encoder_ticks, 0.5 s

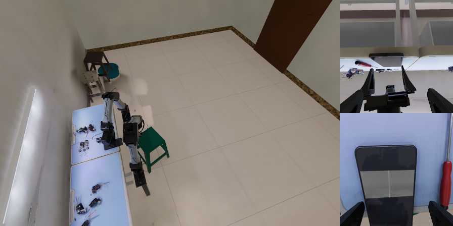R joints 67 110 75 -56 9 66, 158 -10 196, 13 -9 -99, 1 -100 9, 92. L joints -106 107 68 -69 -45 67, 41 18 242, 74 1 -67, 0 100 1, 91. Camera -94 800 1466, -20 -59 -79, -95 32 0
2806,3302,2899,1408,2148,2799,92,844,3271,2827,1268,1532,2805,91

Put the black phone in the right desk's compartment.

2564,2968,2812,1267,2108,2448,92,844,3271,2827,1268,1532,2805,92
